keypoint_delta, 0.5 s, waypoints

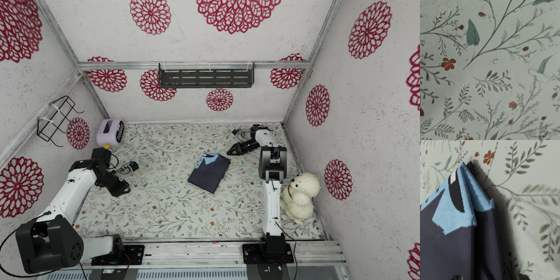R 115 829 614, -81 59 0, 49 68 54, 37. L -376 756 366, 18 97 18, 72 -1 -69, 41. Camera 875, 0 76 65, 100 0 0

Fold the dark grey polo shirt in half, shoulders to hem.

R540420464525549514553538515 L500500500502500497495500502
